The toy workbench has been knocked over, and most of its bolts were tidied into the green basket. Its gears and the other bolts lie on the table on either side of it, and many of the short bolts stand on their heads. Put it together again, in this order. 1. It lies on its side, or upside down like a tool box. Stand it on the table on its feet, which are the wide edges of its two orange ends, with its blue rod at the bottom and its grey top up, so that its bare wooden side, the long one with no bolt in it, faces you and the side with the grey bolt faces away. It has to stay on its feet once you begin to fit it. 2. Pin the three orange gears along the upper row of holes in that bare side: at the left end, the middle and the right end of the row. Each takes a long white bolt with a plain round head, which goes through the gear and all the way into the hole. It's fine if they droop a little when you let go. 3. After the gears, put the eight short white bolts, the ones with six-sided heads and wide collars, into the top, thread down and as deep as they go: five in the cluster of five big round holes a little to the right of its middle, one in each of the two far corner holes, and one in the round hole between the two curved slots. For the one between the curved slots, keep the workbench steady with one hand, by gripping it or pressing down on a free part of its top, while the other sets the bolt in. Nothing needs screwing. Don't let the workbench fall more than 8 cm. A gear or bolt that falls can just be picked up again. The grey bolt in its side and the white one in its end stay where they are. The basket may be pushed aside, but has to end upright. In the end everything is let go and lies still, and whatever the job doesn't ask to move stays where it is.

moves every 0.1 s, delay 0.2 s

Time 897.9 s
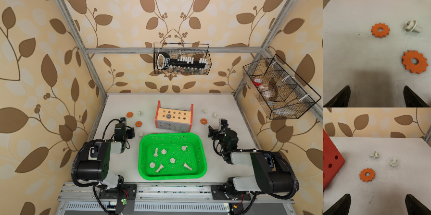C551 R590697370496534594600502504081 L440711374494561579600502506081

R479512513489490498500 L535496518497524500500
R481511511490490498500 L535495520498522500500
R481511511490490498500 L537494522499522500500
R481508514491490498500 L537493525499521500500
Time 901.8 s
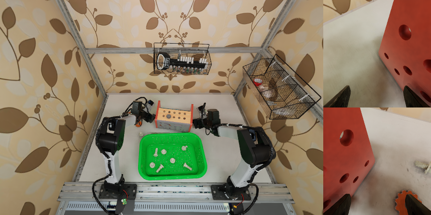C551 R566707390470563571593501538081 L485707403552564557575498434080

R467479504506491510500 L533488493502508492500
R458475503508487512500 L544486488502512490500
R460475508507487512500 L543486491502511490500
R462476513507486511500 L543485495502510490500
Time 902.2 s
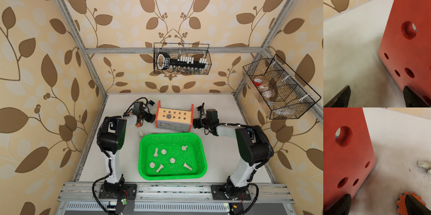C551 R565708391471564571593501537080 L486708403551564557576498435080

R461476524507484511500 L543484503503508490500
R460477531507482511500 L544483508503507491500
R458478536506479511500 L545482513503506491500
R457479537505477511500 L546481515503505491500
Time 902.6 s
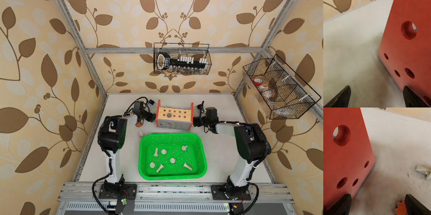C551 R566708396471564571593501537080 L486709405550564559577497437079

R455479534505476510500 L547481514503505490500
R454480530504476510500 L547481512503505490500
R453482519503477510500 L547481507503506490500
R452482510503478510500 L547481503503507491500
